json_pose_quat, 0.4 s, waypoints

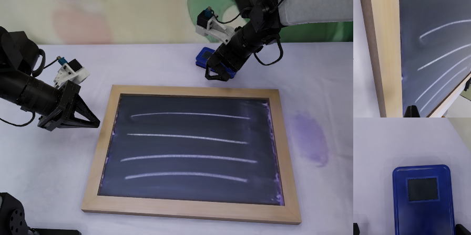R 445 -57 26, 28 42 -87, 84 -54 1, 95. L 236 214 62, -1 -70 -71, -3 -71 70, 0. Camera -72 14 534, 57 5 -82, 4 -100 -3
{"right": {"position": [0.445, -0.057, 0.026], "rotation": [0.121, -0.848, -0.463, -0.228], "gripper": 0.095}, "left": {"position": [0.236, 0.214, 0.062], "rotation": [0.381, 0.924, -0.018, 0.001], "gripper": 0.000}}

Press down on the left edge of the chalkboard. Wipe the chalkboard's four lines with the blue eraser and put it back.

{"right": {"position": [0.454, -0.053, 0.025], "rotation": [0.128, -0.835, -0.486, -0.225], "gripper": 0.082}, "left": {"position": [0.234, 0.216, 0.035], "rotation": [0.364, 0.931, -0.015, -0.011]}}
